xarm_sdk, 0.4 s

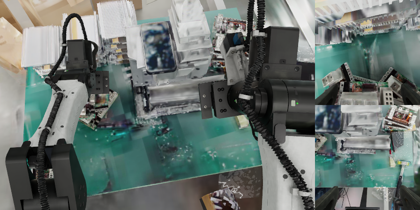R 275 -195 318, 50 1 -87, 1 -100 -1, 94. L 483 145 103, 49 16 -85, -4 -98 -21, 94. Camera 62 -15 802, 40 -7 -91, -16 -99 0
right.set_servo_cartesian([275.4, -195.5, 318.1, -179.1, -29.7, -0.1])
right.set_gripper_position(849)
left.set_servo_cartesian([482.8, 145.1, 102.6, -166.1, -28.4, -9.1])
left.set_gripper_position(850)

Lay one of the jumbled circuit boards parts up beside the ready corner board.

left.set_servo_cartesian([478.3, 145.8, 108.7, -166.7, -28.9, -9.4])
left.set_gripper_position(428)
